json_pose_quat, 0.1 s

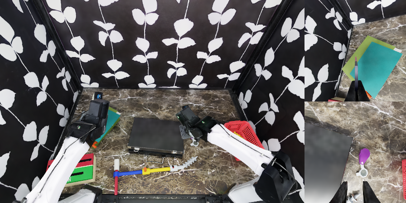R 306 -143 166, 52 -8 -85, 15 -97 18, 23. L 311 318 283, 71 42 -57, 18 -88 -43, 4. Camera -114 51 893, 64 -1 -77, 0 -100 1
{"right": {"position": [0.306, -0.143, 0.166], "rotation": [0.068, 0.957, 0.096, 0.267], "gripper": 0.023}, "left": {"position": [0.311, 0.318, 0.283], "rotation": [0.241, -0.885, 0.005, -0.398], "gripper": 0.004}}

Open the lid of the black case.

{"right": {"position": [0.282, -0.152, 0.180], "rotation": [0.147, 0.916, 0.173, 0.330], "gripper": 0.025}, "left": {"position": [0.285, 0.354, 0.277], "rotation": [0.231, -0.901, -0.105, -0.351], "gripper": 0.000}}
